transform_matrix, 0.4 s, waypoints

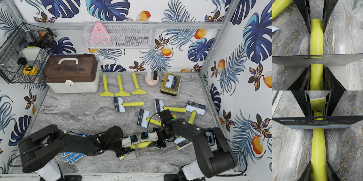R 185 -136 24, -9 62 -78, 99 16 1, 27. L 168 -44 16, 13 -71 -69, -99 -17 -1, 30. Camera -128 -61 883, 62 -1 -78, -1 -100 0
right matrix: -0.133 0.987 -0.094 0.185 0.764 0.162 0.624 -0.136 0.631 0.011 -0.776 0.024; gripper: 0.027
left matrix: 0.114 -0.985 0.129 0.168 -0.680 -0.172 -0.712 -0.044 0.724 -0.007 -0.690 0.016; gripper: 0.030

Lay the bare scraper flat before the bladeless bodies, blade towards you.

right matrix: -0.137 0.985 -0.101 0.184 0.724 0.170 0.668 -0.129 0.676 0.018 -0.737 0.031; gripper: 0.050
left matrix: 0.132 -0.983 0.124 0.167 -0.692 -0.181 -0.699 -0.041 0.710 0.006 -0.704 0.011; gripper: 0.000
